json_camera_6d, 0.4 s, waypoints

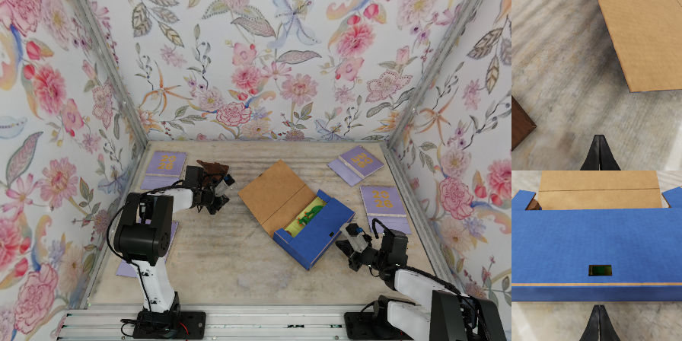R 282 250 882, -61 -13 78, 71 -53 47, 0. L -112 112 991, 57 15 80, 53 68 -51, 0. Camera 878, 1 -64 -77
{"right": {"position": [0.282, 0.250, 0.882], "rotation": [-0.350, -0.840, -0.414, 0.711, -0.526, 0.466], "gripper": 0.000}, "left": {"position": [-0.112, 0.112, 0.991], "rotation": [0.625, -0.716, -0.310, 0.528, 0.681, -0.508], "gripper": 0.000}}

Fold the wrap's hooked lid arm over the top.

{"right": {"position": [0.281, 0.243, 0.879], "rotation": [-0.346, -0.828, -0.440, 0.706, -0.539, 0.460], "gripper": 0.000}, "left": {"position": [-0.090, 0.120, 1.011], "rotation": [0.614, -0.715, -0.335, 0.506, 0.682, -0.528], "gripper": 0.000}}
